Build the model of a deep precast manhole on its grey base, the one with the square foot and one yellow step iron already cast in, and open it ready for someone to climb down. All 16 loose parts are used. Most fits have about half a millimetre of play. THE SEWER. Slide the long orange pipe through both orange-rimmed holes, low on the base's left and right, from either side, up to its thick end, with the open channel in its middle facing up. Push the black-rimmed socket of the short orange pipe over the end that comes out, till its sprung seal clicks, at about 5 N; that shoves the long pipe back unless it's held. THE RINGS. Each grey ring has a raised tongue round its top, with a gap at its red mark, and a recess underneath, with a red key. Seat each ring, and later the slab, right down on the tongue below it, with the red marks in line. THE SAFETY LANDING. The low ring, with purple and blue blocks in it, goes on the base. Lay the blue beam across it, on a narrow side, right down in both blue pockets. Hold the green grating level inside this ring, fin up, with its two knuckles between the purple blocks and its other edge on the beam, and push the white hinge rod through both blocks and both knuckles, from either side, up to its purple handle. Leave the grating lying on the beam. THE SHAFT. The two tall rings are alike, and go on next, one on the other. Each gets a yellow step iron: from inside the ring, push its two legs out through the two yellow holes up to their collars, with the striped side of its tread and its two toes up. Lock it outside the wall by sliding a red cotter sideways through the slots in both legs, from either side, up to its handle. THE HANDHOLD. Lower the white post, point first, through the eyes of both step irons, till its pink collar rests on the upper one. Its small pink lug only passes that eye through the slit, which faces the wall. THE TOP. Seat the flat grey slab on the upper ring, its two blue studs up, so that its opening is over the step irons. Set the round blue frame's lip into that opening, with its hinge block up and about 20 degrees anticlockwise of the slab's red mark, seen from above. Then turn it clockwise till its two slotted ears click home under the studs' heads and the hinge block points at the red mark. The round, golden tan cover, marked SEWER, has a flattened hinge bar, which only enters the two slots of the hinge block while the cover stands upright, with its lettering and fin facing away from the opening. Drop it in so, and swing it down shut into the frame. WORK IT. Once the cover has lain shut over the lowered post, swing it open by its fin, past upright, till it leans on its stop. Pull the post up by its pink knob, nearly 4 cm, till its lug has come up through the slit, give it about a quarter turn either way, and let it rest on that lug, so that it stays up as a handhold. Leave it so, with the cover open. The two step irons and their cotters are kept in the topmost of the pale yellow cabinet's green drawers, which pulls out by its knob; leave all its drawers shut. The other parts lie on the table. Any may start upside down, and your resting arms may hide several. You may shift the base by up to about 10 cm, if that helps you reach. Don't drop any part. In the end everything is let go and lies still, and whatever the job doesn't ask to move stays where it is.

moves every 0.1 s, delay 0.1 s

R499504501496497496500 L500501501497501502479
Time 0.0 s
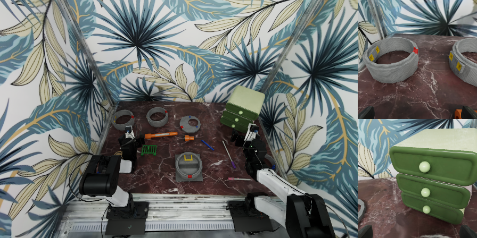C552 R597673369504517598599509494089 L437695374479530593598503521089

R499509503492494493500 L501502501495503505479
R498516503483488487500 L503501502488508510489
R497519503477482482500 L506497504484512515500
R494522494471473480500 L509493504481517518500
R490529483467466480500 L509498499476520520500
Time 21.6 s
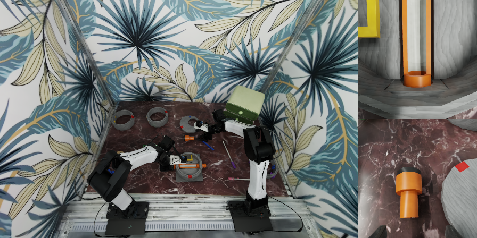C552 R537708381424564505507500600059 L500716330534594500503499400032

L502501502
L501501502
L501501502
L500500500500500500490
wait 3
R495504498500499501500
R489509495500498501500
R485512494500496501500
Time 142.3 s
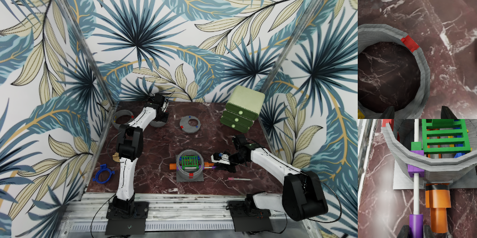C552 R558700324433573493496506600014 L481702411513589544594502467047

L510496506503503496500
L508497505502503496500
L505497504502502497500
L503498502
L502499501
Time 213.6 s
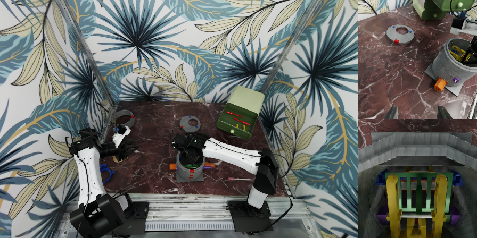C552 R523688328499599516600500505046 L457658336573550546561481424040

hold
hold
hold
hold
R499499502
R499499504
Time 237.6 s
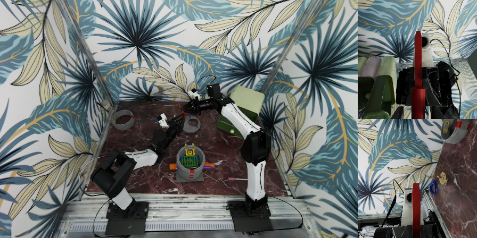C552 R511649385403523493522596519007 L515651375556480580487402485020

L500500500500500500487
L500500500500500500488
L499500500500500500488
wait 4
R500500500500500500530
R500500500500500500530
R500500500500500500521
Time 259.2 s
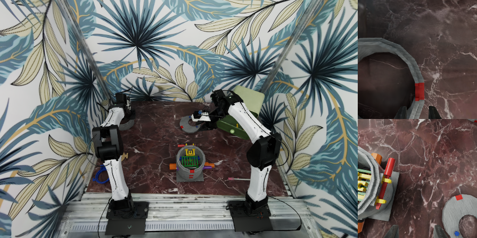C552 R533668368435576491479493598035 L425700413496587550600500509022

L502502498
L502502498
L501502498
L501501498
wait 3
L501507504500500500526
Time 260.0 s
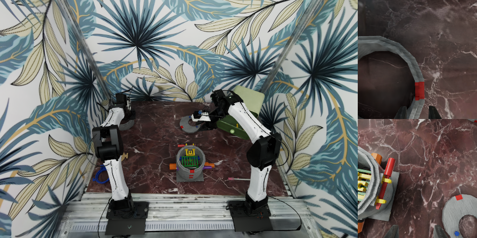C552 R533668368435576491479493598035 L425701412496587549600500509022

L502513508500500500526
L502515510500500500514
L500516512
L501510513
L500503515503500500500
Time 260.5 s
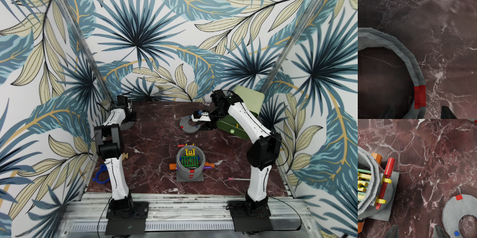C552 R533668368435576491479493598035 L425707412497589546600499509047

L500499516504500500500
L500498516504500501500
L501498514504500501500
L501500513503500500500
L501500513503500500500
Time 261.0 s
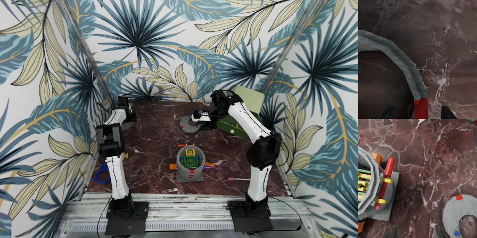C552 R533668368435576491479493598035 L425710414497588547600499509047

L501498512504500500500
L501496511504500501500
L501494509503500501500
L501495508
L502495508
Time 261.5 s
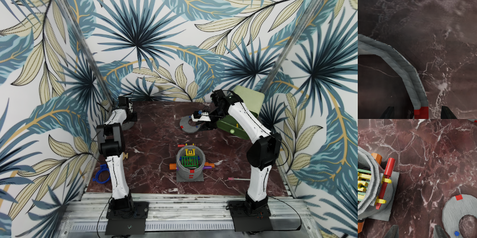C552 R533668368435576491479493598035 L425711416496588547600499509047

L502495507
L501496506
L501498503
L499499502
hold
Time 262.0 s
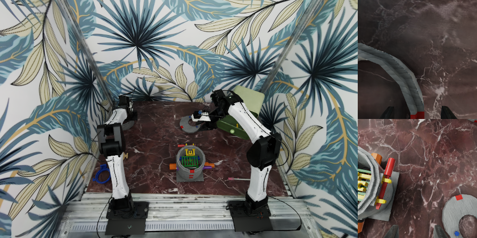C552 R533668368435576491479493598035 L426710417496587549600500509047

hold
hold
hold
L500500500500500500460
L500500500500500500460
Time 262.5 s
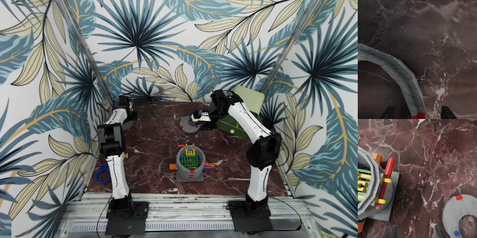C552 R533668368435576491479493598035 L425710418496587549600500509037

L500500500500500500473
L500501499500500500486
L500501499500501500486
L501500499500501500486
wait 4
R506497502498505498483 L501493498
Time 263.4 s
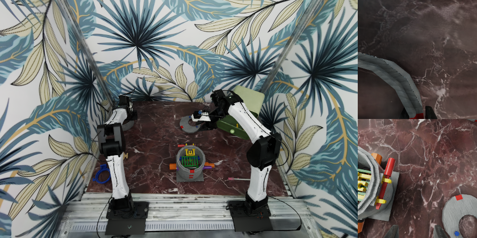C552 R533668368435576491479493598035 L425710418495587549600500510015

R513493505497511495483 L502485497
R527485508494523491491 L513472493500504500490
R539478511492534486500 L524458489499507500490
R553470511491545484500 L544443478499513500490
R559461508491552484500 L560428472501517500490
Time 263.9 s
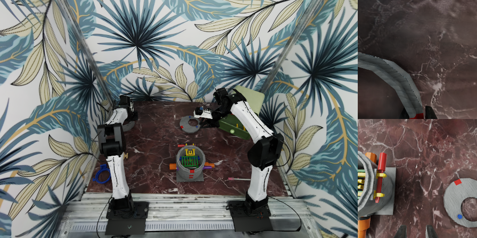C552 R539666371440580498499502600019 L428710415497589545600500507015

R564457503492556485500 L568416466505521500490
R566458501493559487500 L568416459505522499490
R567462498493560489500 L563427449504522499490
R567466495494561490500 L559439443502522500490
R564476496494560491500 L553450437500522500490
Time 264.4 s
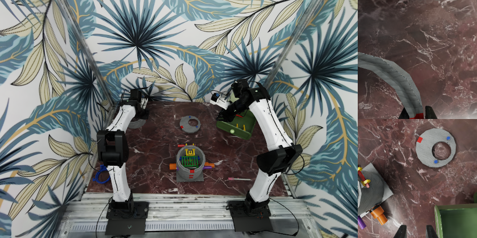C552 R561651374460589524562507578019 L455686402510589545598499480015

R562486496495558492500 L550452436500522500490
R560510501492557491500 L545453430501523499490
R560529507489557490500 L542453425501524499490
R554547509488551489500 L539457419501525499490
R549555512489546488500 L538460417502526499490
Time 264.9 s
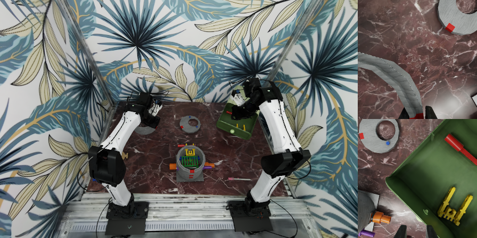C552 R582653374488595529598506521019 L476672376523590538588498452015

R537550512493534490500 L539470419501529499490
R527537513497524491500 L542476423500531499490
R518518511502514493500 L548484433500534498490
R513507510504508494500 L553489440500536498490
R510503507503505495500 L556492441500539497490
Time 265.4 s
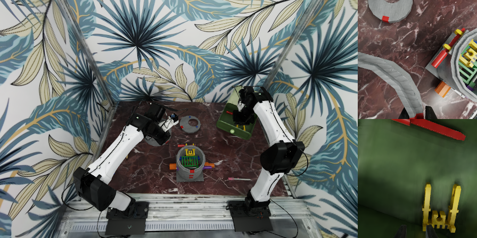C552 R591668376502598519599500488019 L495664348536590525561498421015

R510502504502504495500 L559492440500541497490
R509501503502503495500 L556493438500540496490
R509501503502503495500 L553494438500539495490
R509501502501503495500 L541496448501533495490
R508501501501502496500 L531498457501527494490
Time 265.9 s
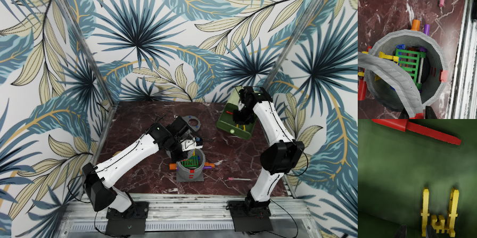C552 R592669377504598521599499485019 L518666323543590501513495401015

R506500501501501497500 L519500474501517495490
R503500500 L513503484501511495490
R501498500 L508501492500506496490
R500498500 L506498496500504496490
R499498499 L506494498501502495490
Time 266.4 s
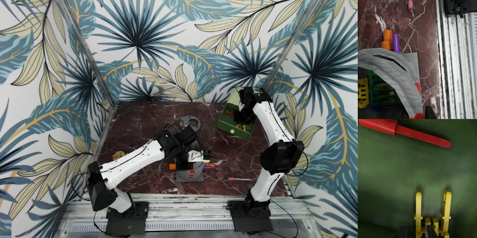C552 R594670378508597521599496483019 L523669314543590493495495400015

R499498499 L505494498501502495490
R499498499 L504494497500502496490
R499498499 L504492497500502496490
R499498499 L504492497500502496490
R499498499 L504492497500502496490
R499498499 L504492497500502496490
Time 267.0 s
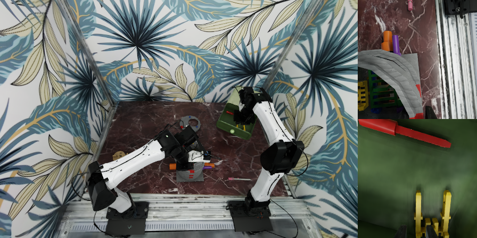C552 R594670378508597521599496483019 L524669314544590493494495400015

L503492498501501496490
L502493499501501497490
L501494499
L500494500
L500495500
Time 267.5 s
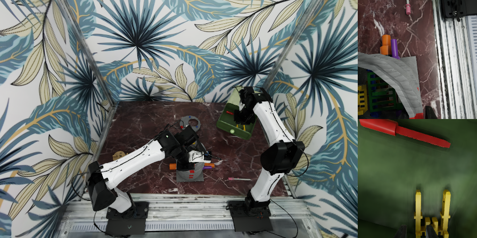C552 R594669378508597522599496483019 L525669314546589492492494400015

L499496500
L500497500
hold
hold
hold
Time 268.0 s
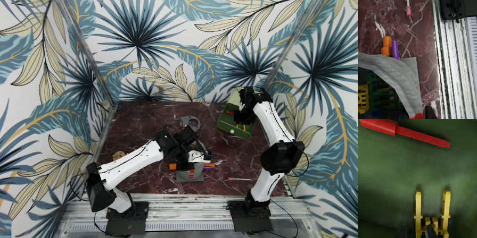C552 R594669378508597522599496483019 L525667314547588492492495400015

L502503501
L503505501500501500490
L504506501
L503508500
L501511500
L500514500
L499516499
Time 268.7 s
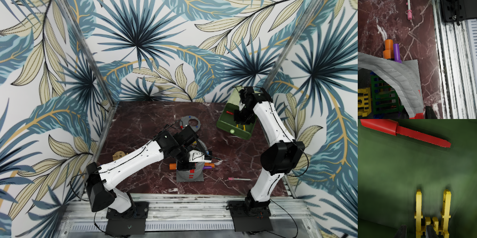C552 R594669377507597522599496483019 L526667314548587493491497400015

L499514499
L499511499
L499509500
L499509499
L498510499
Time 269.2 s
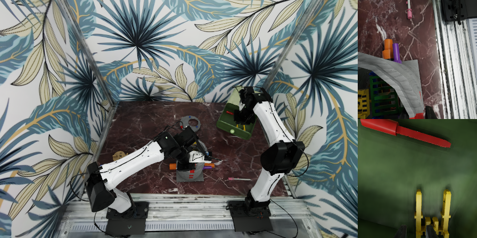C552 R594669377507597522599496483019 L526669314548587493491497400015

L498510499
L498508499
L499505500
L500503500
L500503500
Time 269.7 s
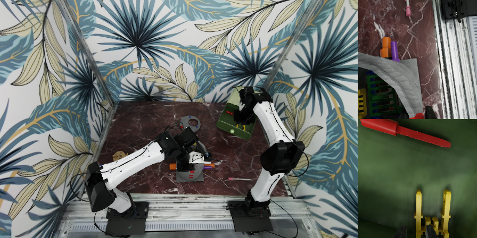C552 R594669377507597522599496483019 L526670314547588492491496400015

L500503500
L500503500
L500502500
hold
hold
L500502500
L500502500
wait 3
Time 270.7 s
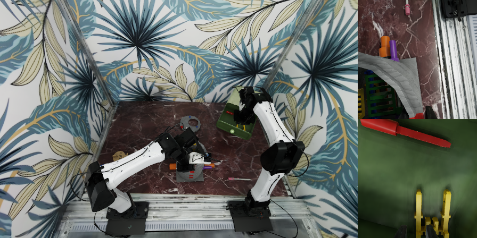C552 R594669377507597522599496483019 L526671314547588492491496400015

hold
hold
L501501500
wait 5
L499501501
L498502501
L498503501
L498503501
L499503501
L500504501
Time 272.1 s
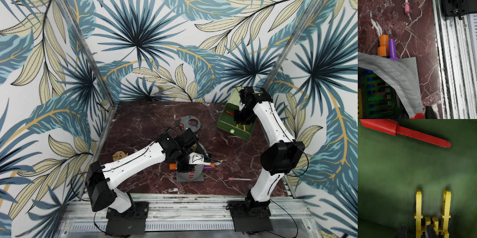C552 R594669377507597522599496483019 L526673313546588492491495401015

L499505501
L498505501
L497503500
L498502500
L498502500
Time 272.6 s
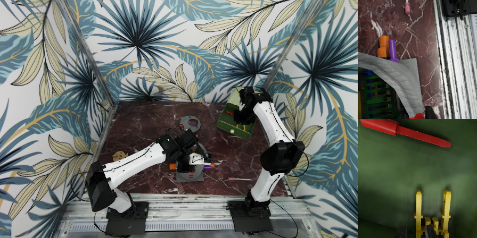C552 R594669377507597522599496483019 L526674314547588492491495401015

L498502500
L497502500
L497502500
L498502499
L500500500
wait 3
L500500500500500500526
L500500500500500500526
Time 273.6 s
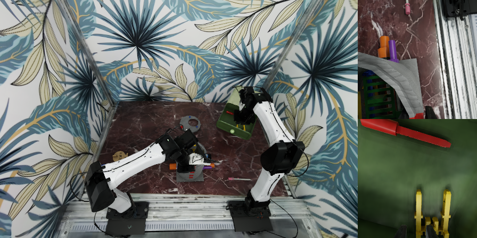C552 R594669377507597522599496483019 L526674314547588492491496400017

L500500500500500500520
hold
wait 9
R502507502 L496495500
R503514503500500502500 L493489500
R503514503 L494488501
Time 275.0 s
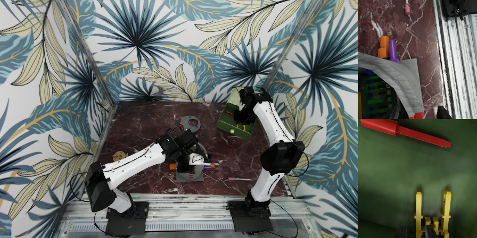C552 R594670377507597521599496483019 L526674313547588492491496401039

R502514504 L494483503
R501511507502500502500 L495480503
R500513506502499502500 L495479503502500497500
R501510505 L496481502502500497500
R500506504 L496481502502501497500
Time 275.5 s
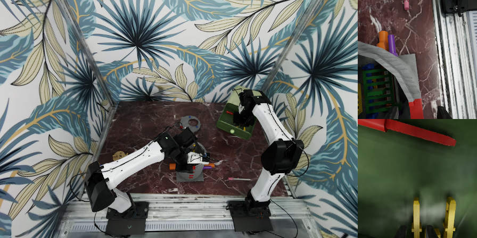C552 R595675378506598520598497482019 L523672314545589490492494401039

R499501504 L496479502503501497500
R499500503 L496478503503501496500
R499500502 L495478503503501496500
L495480502503500497500
L497482501503500497500
